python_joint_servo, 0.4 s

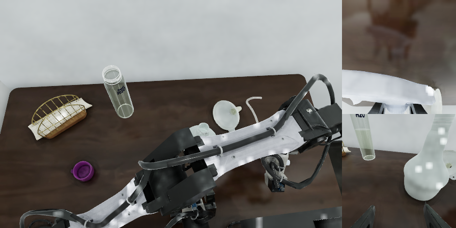R joints 97 97 17 6 78 71, 142 -25 52, 96 18 -21, 19 -98 5, 65. L joints -67 146 133 -73 -14 112, 241 -227 47, 26 1 -96, -4 100 0, 29. Camera 3 1 720, 43 2 -90, 1 -100 -1
right.servo_j([1.689, 1.701, 0.295, 0.111, 1.356, 1.241])
right.gripper.move(0.065)
left.servo_j([-1.166, 2.551, 2.330, -1.266, -0.241, 1.953])
left.gripper.move(0.029)

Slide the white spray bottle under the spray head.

right.gripper.move(0.066)
left.servo_j([-1.026, 2.109, 2.057, -1.215, 0.032, 1.716])
left.gripper.move(0.019)
